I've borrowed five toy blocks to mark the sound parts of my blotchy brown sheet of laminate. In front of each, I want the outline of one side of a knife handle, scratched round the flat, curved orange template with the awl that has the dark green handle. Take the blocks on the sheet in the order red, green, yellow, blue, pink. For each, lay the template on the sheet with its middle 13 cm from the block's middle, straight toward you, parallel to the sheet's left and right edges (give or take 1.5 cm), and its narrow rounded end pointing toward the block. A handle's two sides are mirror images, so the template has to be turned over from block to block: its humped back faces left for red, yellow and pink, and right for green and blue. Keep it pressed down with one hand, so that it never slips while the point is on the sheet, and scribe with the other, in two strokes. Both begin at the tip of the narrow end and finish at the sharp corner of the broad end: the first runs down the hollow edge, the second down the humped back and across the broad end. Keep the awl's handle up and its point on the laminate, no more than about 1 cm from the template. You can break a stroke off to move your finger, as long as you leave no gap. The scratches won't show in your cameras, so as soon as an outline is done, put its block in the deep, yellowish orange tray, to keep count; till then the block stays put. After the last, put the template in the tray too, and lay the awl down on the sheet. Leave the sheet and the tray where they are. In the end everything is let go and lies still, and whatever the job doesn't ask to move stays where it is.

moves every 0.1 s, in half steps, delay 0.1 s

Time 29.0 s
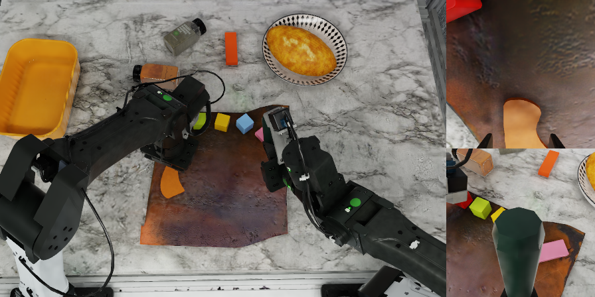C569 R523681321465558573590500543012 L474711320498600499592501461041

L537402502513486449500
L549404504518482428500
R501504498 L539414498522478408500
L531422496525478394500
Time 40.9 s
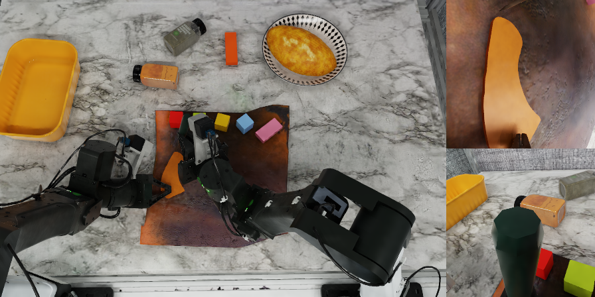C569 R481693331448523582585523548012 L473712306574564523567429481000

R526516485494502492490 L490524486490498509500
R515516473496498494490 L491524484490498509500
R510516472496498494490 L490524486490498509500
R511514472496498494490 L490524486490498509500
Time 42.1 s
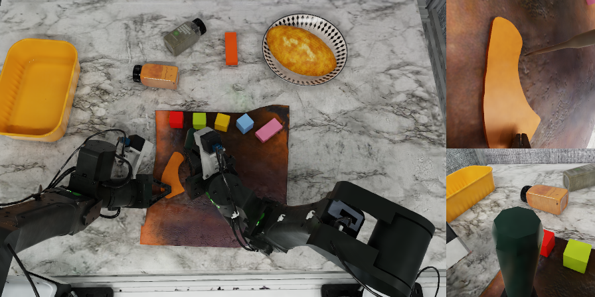C569 R483693323444526579583522552012 L473712306574564523567429481000

R494516473496494494490 L490524486490498509500
R499516472496496494490 L490524486490498509500
R503516472496496494490 L490524486490498509500
R504514468496494494490 L490524486490498509500
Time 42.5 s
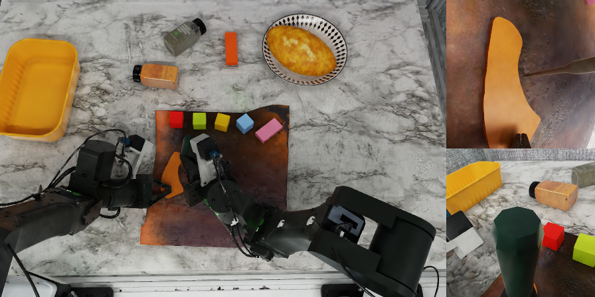C569 R482693320442526577581521554012 L473712306574564523567429481000

R508514469496496494490 L490524486490498509500
R508514469496496494490 L490524486490498509500
R510516470496496492490 L490524486490498509500
R514516471496496492490 L491524484490498509500
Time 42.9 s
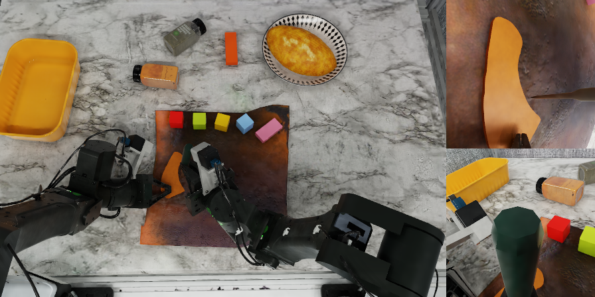C569 R482693315439527575580521557012 L473712306574564523567429481000

R518516472496496492490 L490524486490498509500
R518516472496496492490 L490524486490498509500
R513516475496496494490 L491524484490498509500
R508516477496496494490 L491524484490498509500
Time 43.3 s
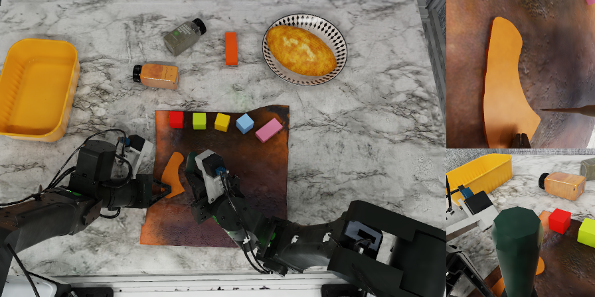C569 R485693310438528573578521559012 L473712306574564523567429481000

R503514480497496495490 L492522487490498509500
R499514483497496495490 L491522489493498508500
R492496491500498500490 L491522489493498508500
R487478500501500504490 L491522489493498508500
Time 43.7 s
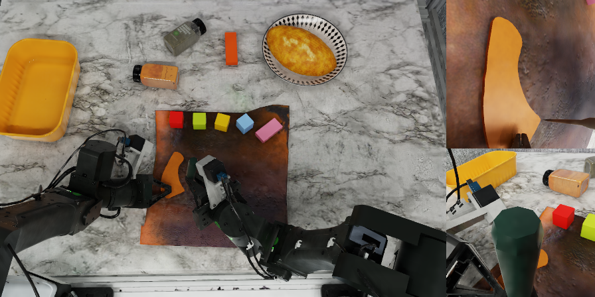C569 R485693308436528572577520560012 L473712306574564523567429481000

R499466504502502507490 L492522487491498508500
R511462506503504509490 L492522487490498509500
R516468514502506507490 L490522486490498509500
R520480522501508504490 L492522487493498508500
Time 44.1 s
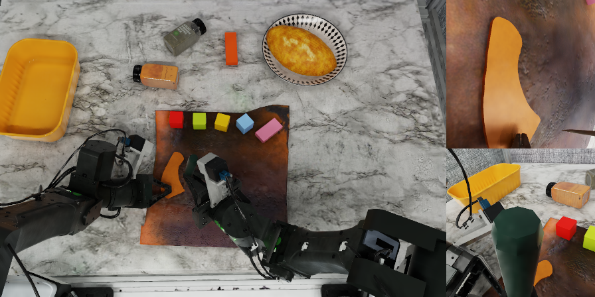C569 R485686308435523572576523561012 L473712306574564523567429480000

R515508562498518499490 L491522489493498508500
R511528601497526495490 L491522489493498508500
R498532620497528495490 L490522486490498509500
R490530619497526497490 L490522486490498509500
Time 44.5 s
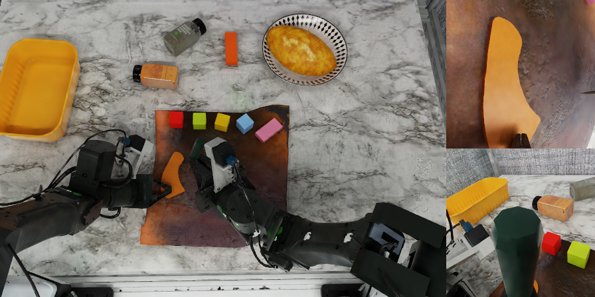C569 R487684318441520578580524554012 L473712306574564523567429480000

R477528600498518499490 L490522486491498508500
R465530592500514500490 L491522489493498508500
R458540570499508497490 L491522489493498508500
R453542552 L492522487491498508500
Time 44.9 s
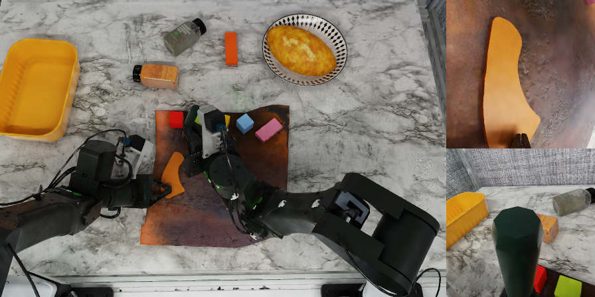C569 R483685334449518584585525546012 L473712306574564523567429480000

R472526508497500497490 L490522486490498509500
R492514474497496497490 L490522486490498509500
R504516468496496494490 L491522489493498508500
R506514470496496494490 L491522489493498508500
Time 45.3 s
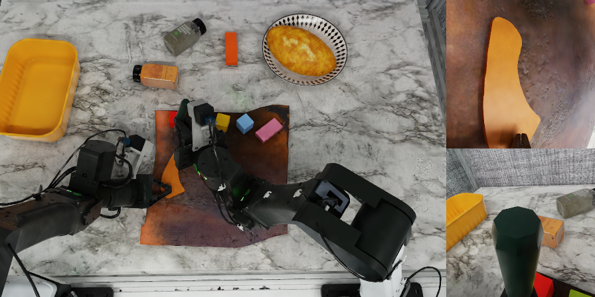C569 R479687337449518584585525546012 L473712306574563523567429480000

R501504484 L491522489493498508500
R504506489 L490522486490498509500
R503510491 L490522486490498509500
R503510492 L490522486490498509500
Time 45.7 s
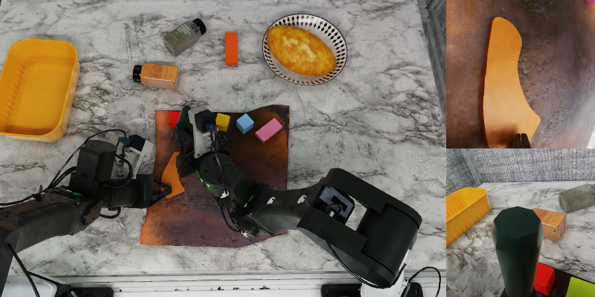C569 R480688333448520583584525548012 L473712306574563523567429480000

R502508494 L491522489493498508500
R502506494 L491522489493498508500
R501506496 L491522489493498508500
R501504496 L490522486490498509500
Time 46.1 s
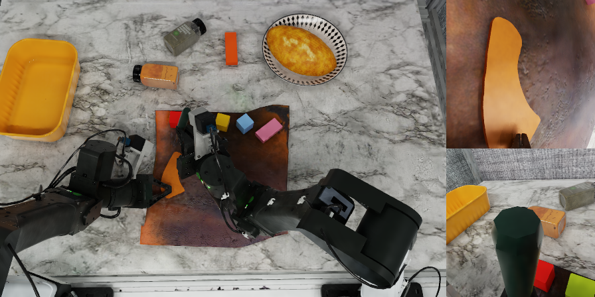C569 R480688333448520583584524548012 L473712306574563523567429480000

R501504498 L490522486490498509500
R503504499 L490522486490498509500
R502504501 L491522489493498508500
R502504501 L491522489493498508500
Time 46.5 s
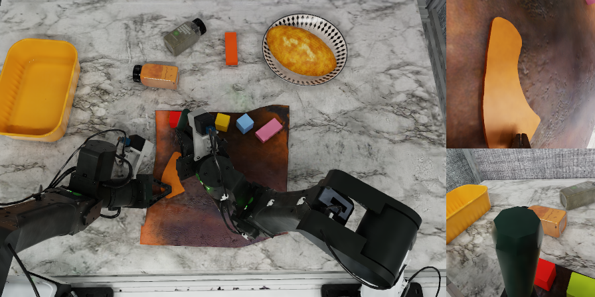C569 R480689332448520583584524548012 L473712306574563523567429480000

R502504501 L491522489493498508500
R502504501 L490522486490498509500
L490522486490498509500
L490522486490498509500
L491522489493498508500
L491522489493498508500
L489522488493498508500
L490522486490498509500
L490522486490498509500
L491522489493498508500
R504532495494498494490 L491522489493498508500
R510566491490498486490 L489522488493498508500
R510568491490498486490 L490522486490498509500
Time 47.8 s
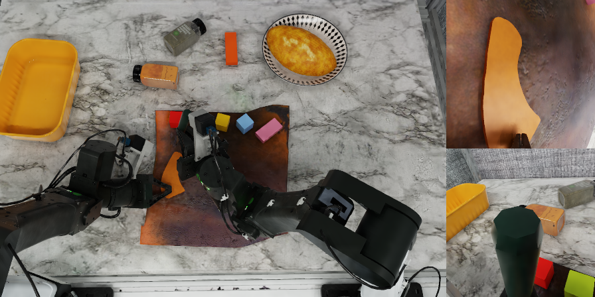C569 R480690332448521583585523547012 L473712306574563523567429480000

R506564494492498487490 L490522486490498509500
R502552494493498489490 L489522488491498508500
R502548494493498489490 L491522489491498508500
R490538499494498492490 L491522489493498508500
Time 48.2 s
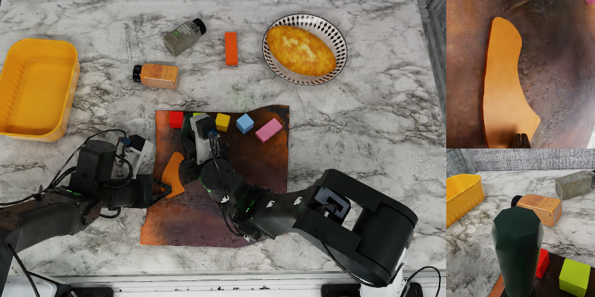C569 R481693332449524583586522547012 L473712306574563523567429480000

R477530505497496495490 L489522488492498510500
R472530501497496497490 L489522488490498509500
R471532499497496495490 L489522488490498509500
R473532491496494494490 L489522488492498510500
R477534488496494494490 L489522488490498509500
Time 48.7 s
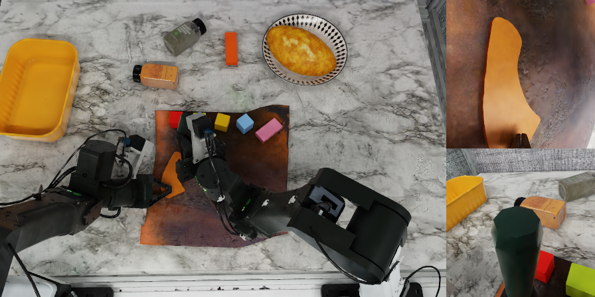C569 R479693332448523583585523547012 L473712306574563523567429480000

R484542480492492491490 L489522488490498509500
R489548471491490489490 L489522488490498509500
R482532465494488492490 L489522488492498510500
R479516461496488494490 L489522488492498510500
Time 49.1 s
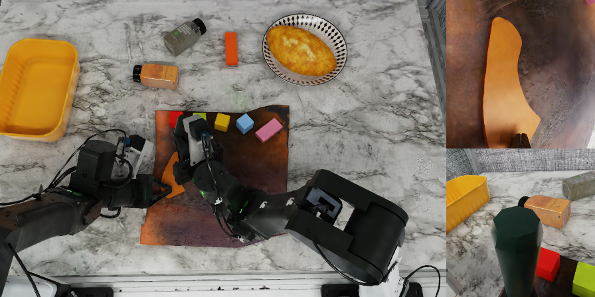C569 R478693331448523582585523548012 L473712306574563523567429480000

R479516457496486494490 L489522488492498510500
R479516457496486494490 L489522488490498509500
R480516459496486494490 L489522488490498509500
R481518462496486494490 L489522488492498510500
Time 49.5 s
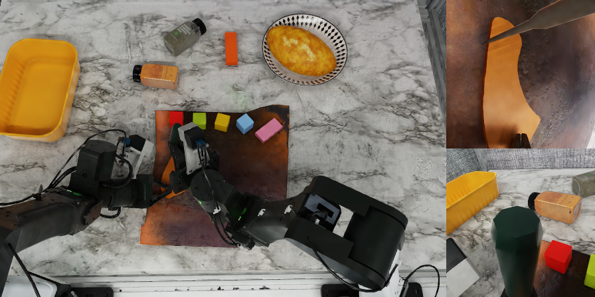C569 R476693327445523581583522550012 L473712306574563523567429480000

R482518460496486494490 L489522488492498510500
R480516459496486494490 L489522488490498509500
R480516459496486494490 L489522488490498509500
R480516459496486494490 L489522488492498510500
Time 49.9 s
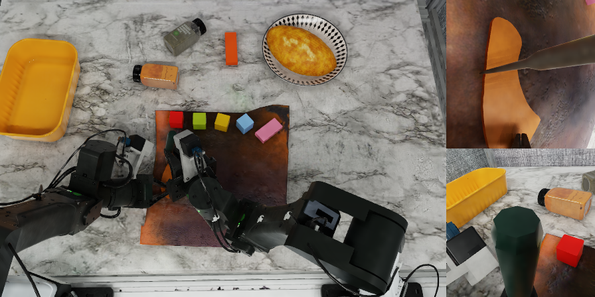C569 R473693322442523578581522554012 L473712306574563523567429480000

R484516461496486494490 L489522488492498510500
R485514463496486494490 L489522488492498510500
R485494480497490501490 L489522488490498509500
R484476499500494506490 L489522488490498509500
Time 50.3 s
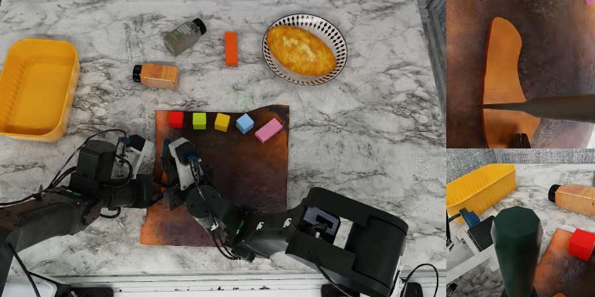C569 R472693318439523576579522557012 L473712306574563523567429480000

R497462503502498507490 L489522488492498510500
R508452503503500509490 L489522488492498510500
R519448506503500509490 L493518489493498508500
R530460510504502508490 L495516490494500504500
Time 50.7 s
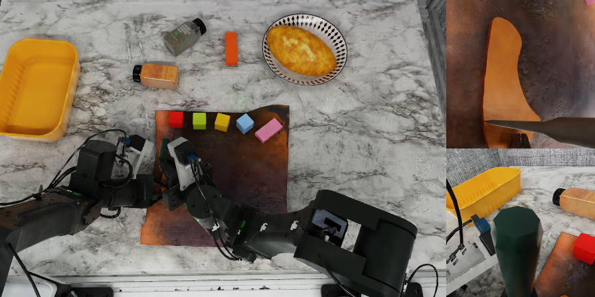C569 R471689317437522575578523558012 L473712306574563523567429480000

R554476520501508504490 L508484507505502497500
R575484527499512502490 L520454523516506489500
R557486519499508502490 L520442515514510490500
R528486510 L520432511512512489500
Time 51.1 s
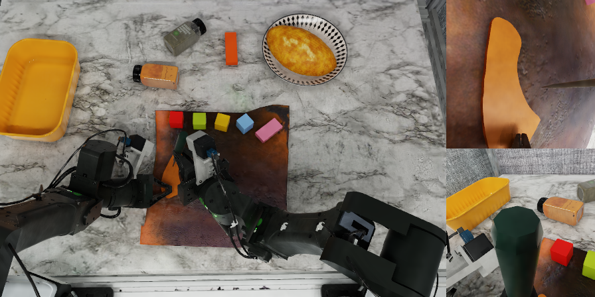C569 R481685320441520578581524554012 L473712306574563523567429480000

R496494492 L518412504519522487500
R485502480500492500490 L517398499525530487500
R488502479500492500490 L518416504532544486500
R493502483500494500490 L520440511535554484500
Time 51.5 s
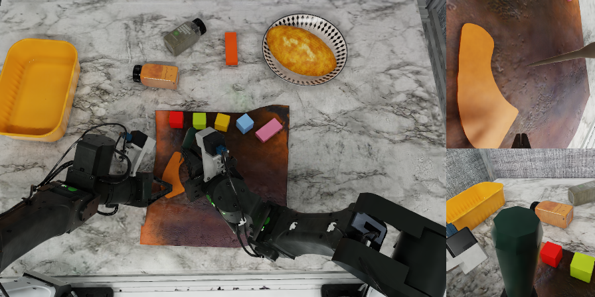C569 R483684320442519579581525553012 L474706305575563520566429475000

R497498491 L514460515532556486500
R497494491 L510468514530554485500
R495490490 L508462513530554485500
R495492490 L508458515531552483500
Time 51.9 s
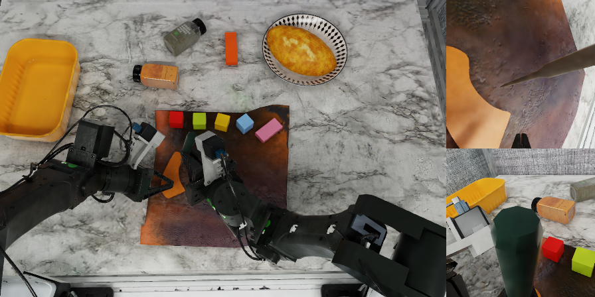C569 R483685319441521578581524554012 L475704306579561508557432455000

R497492491501496503490 L506458515529552482500
R499494491 L504460512527550482500
R499492491 L505460510527550482500
R497490491 L504458512525550481500
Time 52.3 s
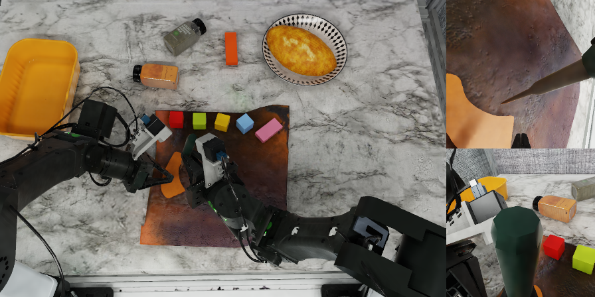C569 R483685317441521578580524555012 L475702309580560494543436436000

R497490491501496503490 L506458515528550480500
R499492491 L503460516527548477500
R499494491 L502464513527548477500
R499496491 L502466513525546477500
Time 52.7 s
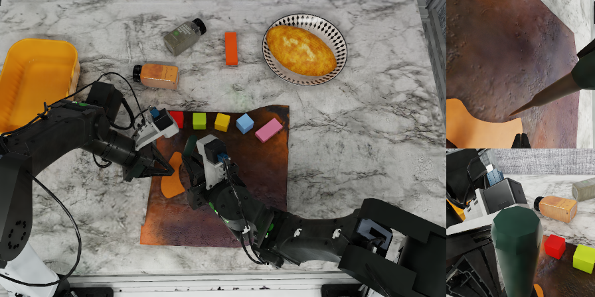C569 R484684316440520577580524555012 L475701312578559479521444420000

R497496491500496500490 L501468515523546476500
R499494491 L501472515522546478500
R499492491 L499474516522544480500
R497496489 L497478514521544482500
